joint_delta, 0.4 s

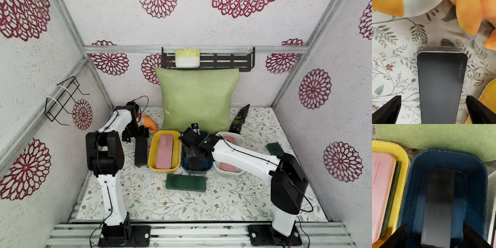R joints 50 111 89 -43 21 39, 345 13 125, 56 7 -83, 11 -99 -1, 68. L joints 3 127 107 -65 -2 -8, 445 326 54, 6 3 -100, 16 -99 -2, 86. Camera -57 58 793, 64 0 -77, -1 -100 0

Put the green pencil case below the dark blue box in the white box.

R563451461426439163432 L500500500500500500501
